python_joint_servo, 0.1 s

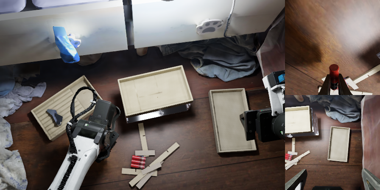R joints -12 76 99 -85 -7 -12, 269 -288 323, 48 2 -88, 2 -100 -1, 94. L joints -23 100 70 -59 0 -70, 288 130 76, 2 -1 -100, 73 -68 2, 13. Camera 143 26 967, 32 -5 -95, -14 -99 0
right.servo_j([-0.210, 1.323, 1.719, -1.477, -0.119, -0.202])
right.gripper.move(0.094)
left.servo_j([-0.399, 1.748, 1.222, -1.028, 0.000, -1.222])
left.gripper.move(0.013)

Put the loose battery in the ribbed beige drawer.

left.servo_j([-0.279, 1.806, 1.326, -1.033, -0.022, -0.995])
left.gripper.move(0.000)
